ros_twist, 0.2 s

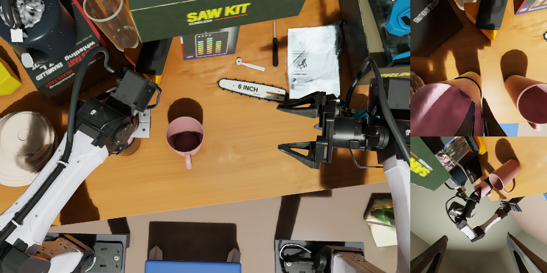R 277 -151 286, 13 93 -33, -64 -18 -75, 91. L 319 175 162, 32 10 -94, 2 -100 -10, 10. Camera 109 -3 954, 22 1 -98, 3 -100 0

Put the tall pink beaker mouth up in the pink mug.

right_twist: {linear: {x: 0.000, y: 0.000, z: 0.000}, angular: {x: 0.00, y: 0.00, z: 0.00}}
right_gripper: {position: 0.092}
left_twist: {linear: {x: 0.001, y: 0.001, z: 0.002}, angular: {x: 0.00, y: 0.00, z: 0.00}}
left_gripper: {position: 0.000}
